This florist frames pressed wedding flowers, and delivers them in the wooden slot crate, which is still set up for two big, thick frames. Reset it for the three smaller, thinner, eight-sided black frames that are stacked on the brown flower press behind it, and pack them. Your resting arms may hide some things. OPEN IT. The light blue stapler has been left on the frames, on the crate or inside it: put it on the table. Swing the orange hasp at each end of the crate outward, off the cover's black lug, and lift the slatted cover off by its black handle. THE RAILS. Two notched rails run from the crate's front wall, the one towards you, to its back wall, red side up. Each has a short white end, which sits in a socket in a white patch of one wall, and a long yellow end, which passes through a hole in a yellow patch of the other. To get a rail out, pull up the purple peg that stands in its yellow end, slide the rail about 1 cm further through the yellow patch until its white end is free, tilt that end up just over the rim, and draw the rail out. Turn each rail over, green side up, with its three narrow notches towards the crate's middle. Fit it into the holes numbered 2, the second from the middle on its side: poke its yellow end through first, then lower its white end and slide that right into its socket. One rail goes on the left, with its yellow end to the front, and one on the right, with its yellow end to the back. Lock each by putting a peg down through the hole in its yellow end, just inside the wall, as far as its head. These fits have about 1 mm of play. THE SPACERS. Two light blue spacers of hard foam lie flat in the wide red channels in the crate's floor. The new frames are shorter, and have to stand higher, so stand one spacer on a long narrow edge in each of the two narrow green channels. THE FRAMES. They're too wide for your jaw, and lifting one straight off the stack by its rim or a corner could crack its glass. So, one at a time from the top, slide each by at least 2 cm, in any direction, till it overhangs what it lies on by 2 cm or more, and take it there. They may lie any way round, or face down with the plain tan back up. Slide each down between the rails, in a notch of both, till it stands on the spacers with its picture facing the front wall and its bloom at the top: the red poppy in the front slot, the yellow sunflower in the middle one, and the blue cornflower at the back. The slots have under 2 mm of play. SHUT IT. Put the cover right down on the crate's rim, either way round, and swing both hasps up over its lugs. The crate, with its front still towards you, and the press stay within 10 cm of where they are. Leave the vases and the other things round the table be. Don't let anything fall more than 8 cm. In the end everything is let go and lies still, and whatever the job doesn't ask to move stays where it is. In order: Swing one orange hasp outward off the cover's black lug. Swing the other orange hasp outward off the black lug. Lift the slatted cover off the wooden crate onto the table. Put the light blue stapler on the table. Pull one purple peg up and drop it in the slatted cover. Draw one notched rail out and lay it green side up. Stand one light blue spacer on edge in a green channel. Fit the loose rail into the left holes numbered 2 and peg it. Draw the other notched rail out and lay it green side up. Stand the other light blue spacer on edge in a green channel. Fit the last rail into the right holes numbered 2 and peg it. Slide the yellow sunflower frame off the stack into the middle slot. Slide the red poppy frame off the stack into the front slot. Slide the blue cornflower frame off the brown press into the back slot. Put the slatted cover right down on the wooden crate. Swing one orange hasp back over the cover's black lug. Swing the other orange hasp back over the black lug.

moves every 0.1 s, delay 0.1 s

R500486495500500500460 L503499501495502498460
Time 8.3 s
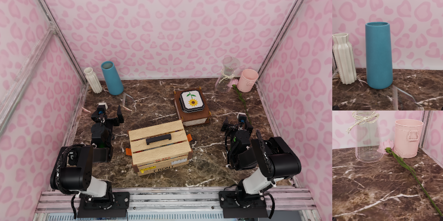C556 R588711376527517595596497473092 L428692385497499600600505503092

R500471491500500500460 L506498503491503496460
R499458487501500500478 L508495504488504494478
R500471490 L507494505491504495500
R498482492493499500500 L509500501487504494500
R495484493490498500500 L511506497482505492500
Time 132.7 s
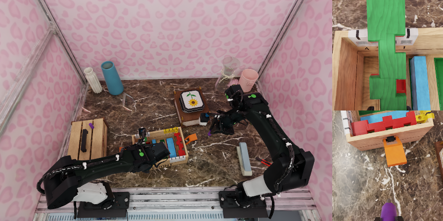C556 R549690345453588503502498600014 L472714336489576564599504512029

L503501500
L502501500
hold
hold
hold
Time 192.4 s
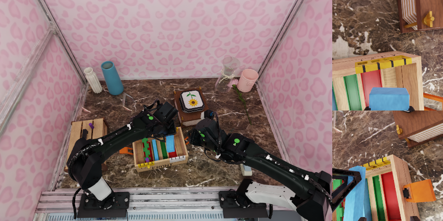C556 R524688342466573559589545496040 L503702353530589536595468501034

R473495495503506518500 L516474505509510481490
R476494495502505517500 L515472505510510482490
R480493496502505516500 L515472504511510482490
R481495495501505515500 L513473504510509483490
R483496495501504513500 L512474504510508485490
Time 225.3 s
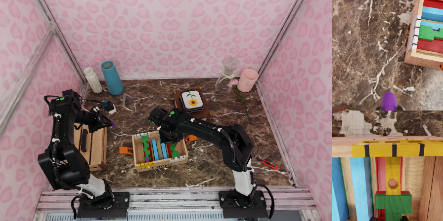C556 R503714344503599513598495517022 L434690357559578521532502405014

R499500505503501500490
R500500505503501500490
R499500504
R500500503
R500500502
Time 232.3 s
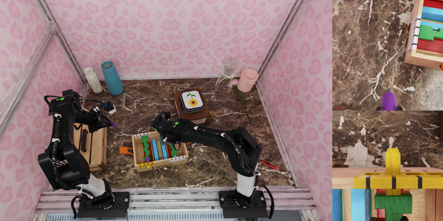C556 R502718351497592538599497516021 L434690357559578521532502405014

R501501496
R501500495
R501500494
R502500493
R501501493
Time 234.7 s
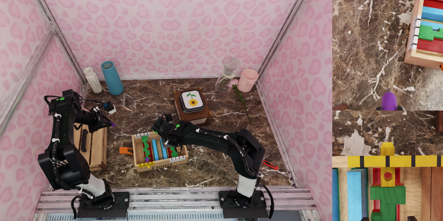C556 R504718347498593538599496516035 L434690357559578521532502405014

R497487502 L528503510495504505490
R498481502 L536504514494505507490
R499468503 L537504516495504508490
R500458504500500500500 L534505515495502509490
R503455504 L533505514496501509490
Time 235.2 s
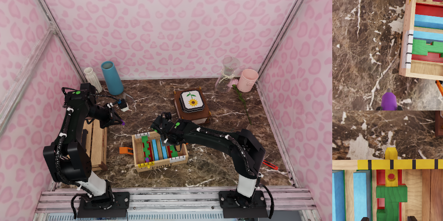C556 R503713348497592538599497516035 L447691360556582511523497403014

R513462512496497499500 L535505512497500509490
R523474519492494497500 L536505510498499508490
R528482524490492496500 L535504510499499508490
R531488528489488497500 L536503509500499508490
R529495527488484499500 L537503509501499508490
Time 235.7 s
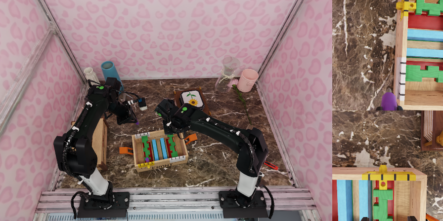C556 R508698356493594534598501519035 L465693362547588502517494402014

R527502526487482499500 L537503507501499507490
R526506526488480501500 L538503505502498506490
R523507524489478503500 L538504504502498506490
R522507521490478505500 L537503503503498506490
R520505520493478507500 L539502501504498505490
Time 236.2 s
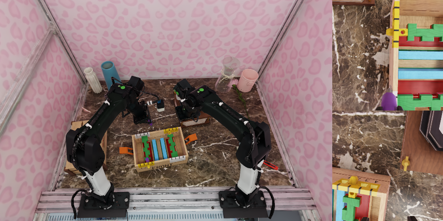C556 R520696368484597521594508534035 L481694361540592500514494401014

R519504520495478509500 L539502500505498504490
R517505518496479509500 L538502499505498504490
R519505521498477512500 L537506499505497503490
R522506523500476515500 L536510499505497503490
R524507523503475517500 L525519502505497502490
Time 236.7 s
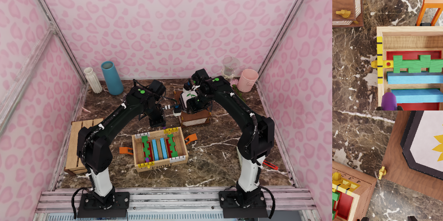C556 R531697377469594514584520551035 L497696356535594501512497401014

R523506523506474518500 L515526506504497501490
R518505522509474519500 L506521509504497500490
R515506521512475519500 L502514509503497500490
R514506521514476520500 L503506509504498499490
R515507520516477520500 L502504507503498500490
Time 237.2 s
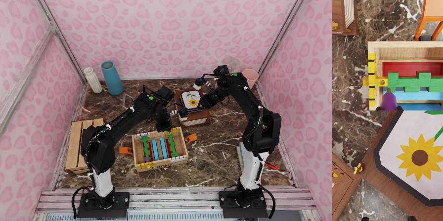C556 R542697385449585513565528571035 L501701356535594503513498401014

R515510518517479519500 L500505505
R515513516517480519500 L500505505
R514513515519481518500 L499504504
R514511515520482518500 L500503503
R508509510515486514500 L500502501
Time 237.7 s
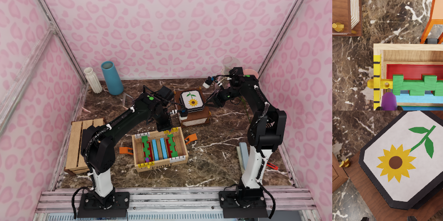C556 R550700392431570518544521587035 L501702358535594505514500401014

R507508509515488513500
R506509507514489513500
R507510507513490513500
R507510506509493510500
R506510505508494509500
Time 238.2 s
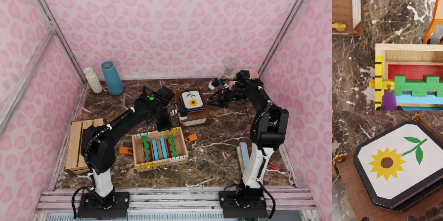C556 R554702395423560522533509594035 L501702358534594506515501401014

R505509504507495509500
R506510504508495510500
R508511504507495510500
R508512504508495510500
R505510503505496508500
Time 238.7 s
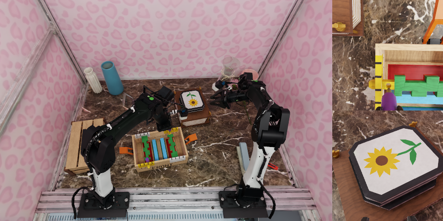C556 R556702397418553524528500596035 L501702358534594506515501401014

R503508502503497507500
R501507501500498506500
R501507500499499505500
R502508500498499505500
R502508500498499505500
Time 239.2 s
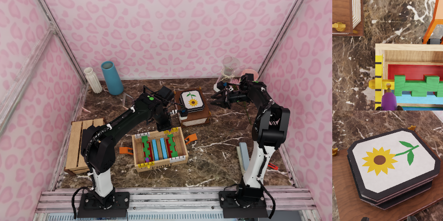C556 R556703398417550524526496596035 L501702358534594506515501401014

R502508500498499504500
R501504499498500503500
hold
R499497499
R500498499
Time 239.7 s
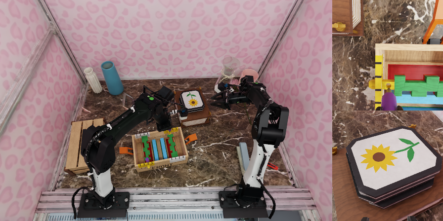C556 R556705398415547523526498597035 L501702358534594506515501401014

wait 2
L500500500
L500500501
hold
L500499501
L500502501
L501506502499500501490
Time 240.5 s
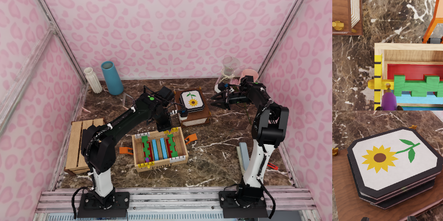C556 R556705398415547523526499597035 L501703358534594505515500401014

L501510502498500501490
L501513502497500502490
L501512502499500501490
L500510501
L500510500501500499490
L500511500
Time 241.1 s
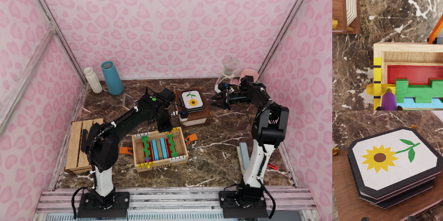C556 R556705398415547523526499597035 L501707358532595503515498401014

L500509500502500498490
L500507500503500497490
L500505499503500497490
L500500500502500497490
hold
